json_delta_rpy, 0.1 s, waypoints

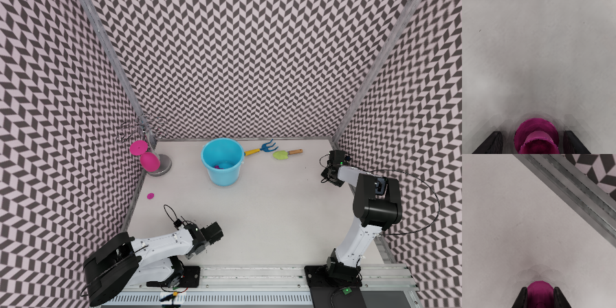R 428 -448 46, 39 -42 -82, -72 -69 1, 22. L 126 256 14, 30 31 -90, 71 -70 0, 50. Camera -102 65 887, 64 2 -77, 0 -100 -2

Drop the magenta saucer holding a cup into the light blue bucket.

{"right": {"position": {"x": 0.6, "y": 0.3, "z": 6.1}, "rotation": {"roll": 0.1, "pitch": -0.4, "yaw": 0.2}, "grip": 0.16}, "left": {"position": {"x": 0.9, "y": -2.0, "z": -3.8}, "rotation": {"roll": -0.6, "pitch": -0.5, "yaw": -0.7}, "grip": 0.55}}
